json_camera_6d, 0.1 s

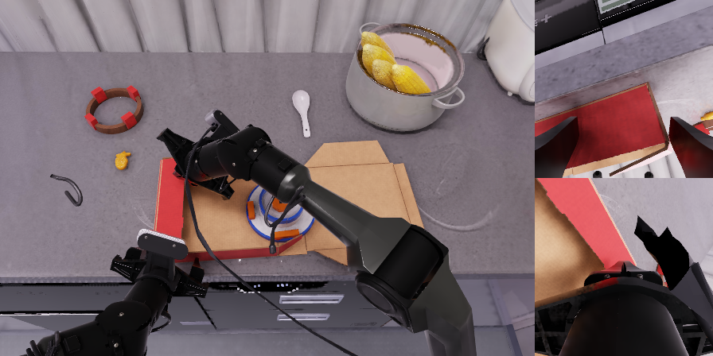R -165 -12 701, -60 13 79, -64 -66 -38, 0. L -179 150 693, 1 -24 97, -95 -31 -7, 84. Camera 711, 0 -52 -85
{"right": {"position": [-0.165, -0.012, 0.701], "rotation": [-0.474, 0.739, -0.478, -0.644, -0.662, -0.384], "gripper": 0.000}, "left": {"position": [-0.179, 0.150, 0.693], "rotation": [-0.321, 0.919, 0.227, -0.947, -0.314, -0.068], "gripper": 0.084}}

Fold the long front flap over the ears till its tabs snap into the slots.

{"right": {"position": [-0.181, -0.025, 0.700], "rotation": [-0.496, 0.737, -0.459, -0.604, -0.673, -0.428], "gripper": 0.000}, "left": {"position": [-0.179, 0.150, 0.693], "rotation": [-0.321, 0.920, 0.227, -0.947, -0.314, -0.067], "gripper": 0.083}}
